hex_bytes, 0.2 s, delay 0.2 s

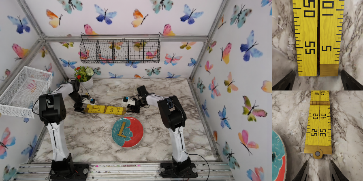R -59 846 514, -73 68 2, 6 3 100, 37. L -385 870 541, 21 98 -3, -7 -2 -100, 87. Camera 884, 0 77 63, 100 0 0

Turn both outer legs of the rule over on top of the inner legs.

7D480883C7E580480F97280080080080080080025E
